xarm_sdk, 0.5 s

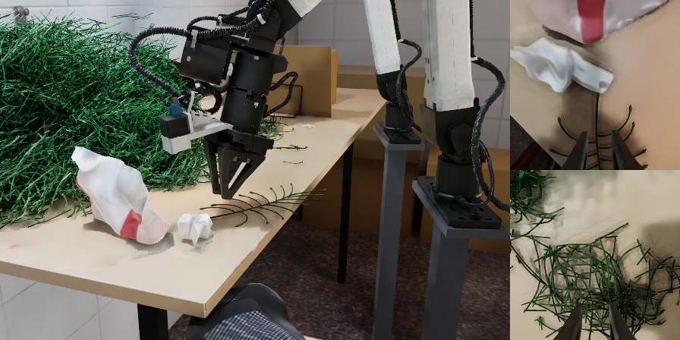R 361 -263 112, 17 1 -99, -6 -100 -2, 26. L 344 285 95, 24 17 -95, 58 -82 0, 22. Camera 247 984 337, 7 -95 -29, -100 -7 0
right.set_servo_cartesian([360.5, -263.0, 111.8, -179.0, -9.5, -3.5])
right.set_gripper_position(231)
left.set_servo_cartesian([344.3, 285.5, 95.2, -179.9, -17.3, 35.2])
left.set_gripper_position(202)

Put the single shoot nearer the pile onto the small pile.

right.set_servo_cartesian([358.5, -186.3, 142.9, -180.3, -10.8, -30.4])
right.set_gripper_position(235)
left.set_servo_cartesian([344.5, 285.5, 95.4, -179.9, -17.3, 35.2])
left.set_gripper_position(193)
